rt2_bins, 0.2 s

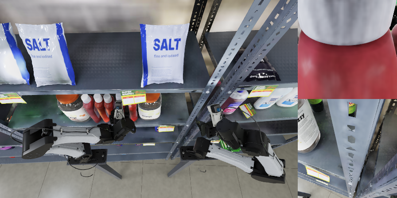R 108 -300 607, 77 30 -57, 35 -93 -2, 80. L 225 116 528, 97 0 -26, -1 -100 -3, 44. Camera -189 -9 1302, 52 -3 -86, -4 -100 2

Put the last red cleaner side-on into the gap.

0 128 128 128 128 128 128 34 127 128 121 132 131 126 255
